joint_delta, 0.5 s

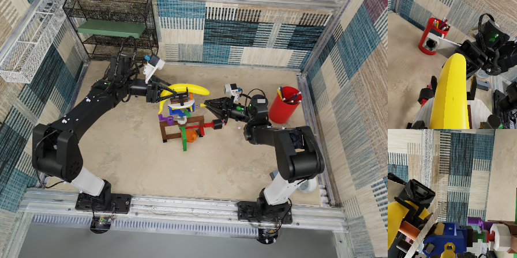R joints 14 95 39 60 -61 90, 338 -66 220, 25 97 1, 5 0 -100, 12. L joints -15 87 70 -16 65 1, 334 63 292, 12 -97 -23, -84 -22 50, 43. Camera -184 -28 946, 49 1 -87, 6 -100 2

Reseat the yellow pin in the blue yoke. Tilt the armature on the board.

R523498494500528500488 L500499500499500501457
